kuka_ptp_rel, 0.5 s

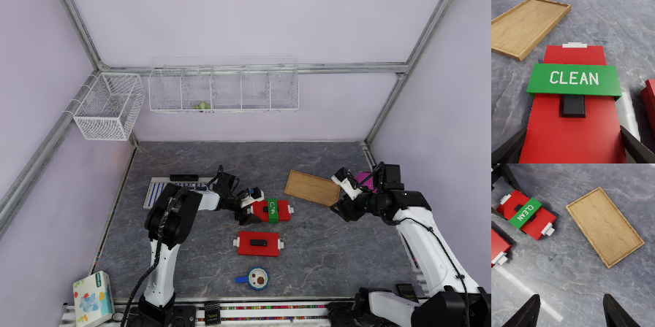R joints -4 69 59 -52 -22 -35, 292 -260 189, 49 35 -80, 59 -81 1, 61. L joints -25 123 68 0 51 47, 358 -3 27, 0 -85 -52, -100 -1 2, 83. Camera -118 63 894, 64 -2 -77, -2 -100 1

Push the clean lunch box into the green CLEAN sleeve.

R: PTP_REL {A1 -0.12, A2 -0.02, A3 0.16, A4 -0.07, A5 -0.09, A6 0.17}
R: GRIP(61.6)
L: PTP_REL {A1 0.21, A2 -0.08, A3 0.02, A4 -0.20, A5 0.11, A6 0.28}
L: GRIP(41.4)
